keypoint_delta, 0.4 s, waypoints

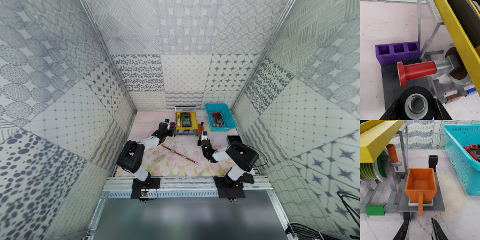R 197 803 464, -2 31 95, 100 0 2, 25. L -84 783 523, 33 60 73, 94 -21 -25, 41. Camera 887, 0 77 63, 100 0 0

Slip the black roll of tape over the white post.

R500500500496500500505500500 L502505500487506501508500495
